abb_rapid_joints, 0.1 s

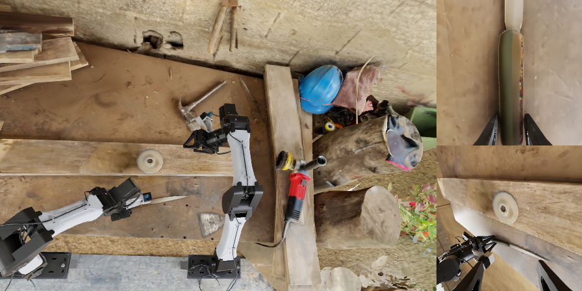R joints 6 129 127 -90 -40 -1, 414 -162 172, -9 64 -77, 6 -76 -64, 59. L joints -49 97 52 -29 5 23, 206 48 14, 11 -26 -96, -96 -29 -3, 31. Camera 14 11 1147, 38 -25 -89, 1 -96 28
T_ROB_R: MoveAbsJ [5.6,128.7,127.0,-90.2,-39.6,-1.0], vmax, fine, tool0;
T_ROB_R: g_MoveTo 59.1;
T_ROB_L: MoveAbsJ [-49.0,96.9,51.7,-29.1,5.4,23.1], vmax, fine, tool0;
T_ROB_L: g_MoveTo 31.5;

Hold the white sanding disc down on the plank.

T_ROB_R: g_MoveTo 59.9;
T_ROB_L: MoveAbsJ [-49.1,97.5,53.5,-30.8,5.6,23.2], vmax, fine, tool0;
T_ROB_L: g_MoveTo 36.9;
